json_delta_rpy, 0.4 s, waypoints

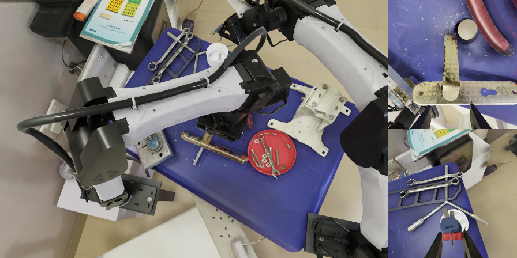R 471 94 145, 29 67 -69, 83 -53 -17, 23. L 200 81 102, -6 27 -96, -15 -95 -26, 45. Camera 33 35 664, 27 16 -95, 20 -97 -10

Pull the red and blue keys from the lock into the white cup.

{"right": {"position": {"x": -4.8, "y": 0.6, "z": -38.5}, "rotation": {"roll": -1.7, "pitch": 3.7, "yaw": 1.1}, "grip": 0.14}, "left": {"position": {"x": 2.6, "y": 0.7, "z": -3.1}, "rotation": {"roll": 0.4, "pitch": -0.8, "yaw": -0.2}, "grip": 0.50}}
